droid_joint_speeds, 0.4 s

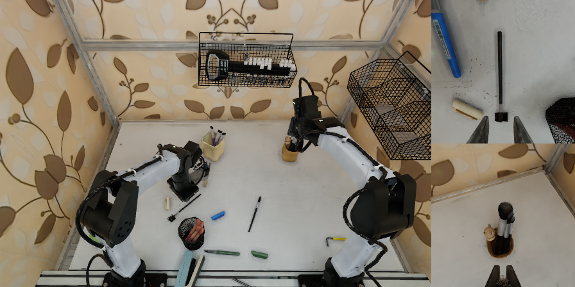R joints 13 100 90 -38 24 24, 474 -267 233, 69 -26 -68, -35 -94 0, 7. L joints -26 99 71 -61 0 20, 275 168 77, 0 0 -100, -73 -69 0, 25. Camera -141 44 857, 66 1 -75, 1 -100 -1

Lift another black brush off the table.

[-0.05, 0.11, 0.08, 0.10, -0.06, -0.08, 1.00, -0.02, 0.12, -0.03, 0.34, 0.00, -0.05, 0.72]
